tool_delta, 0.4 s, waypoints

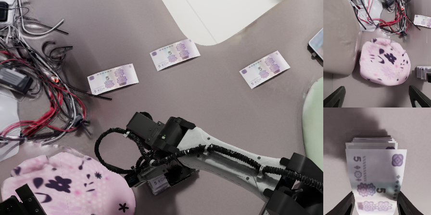R 25 885 167, 2 100 1, -48 0 87, 62. L -269 646 42, -22 88 42, 86 -2 50, 94. Camera 950, 0 94 33, 100 0 0

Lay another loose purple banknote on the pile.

R501497499501501499495 L500500500500500500501
